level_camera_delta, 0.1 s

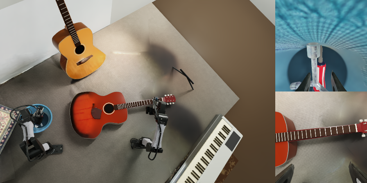R 418 1349 300, -4 87 49, 100 0 8, 92. L -504 1613 226, 11 94 31, 95 -2 -30, 34. Camera 1664, 20 93 30, 98 -21 0

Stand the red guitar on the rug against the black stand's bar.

R481521508498521500500 L499462501500500501501
